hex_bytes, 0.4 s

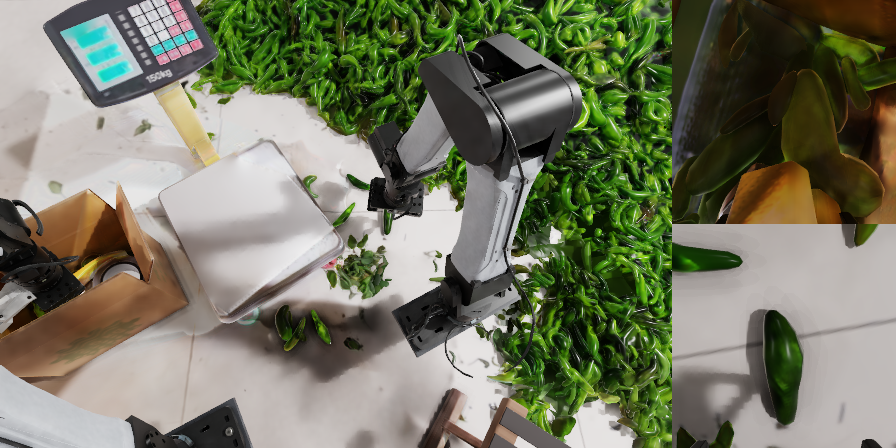R 123 744 344, 3 99 15, 99 -1 -15, 67. L -522 684 139, -27 96 -10, -75 -14 65, 47. Camera 830, -1 93 38, 100 1 0

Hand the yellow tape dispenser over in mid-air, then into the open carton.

8067FF82380180B7F44A580780B8017F27FC800943
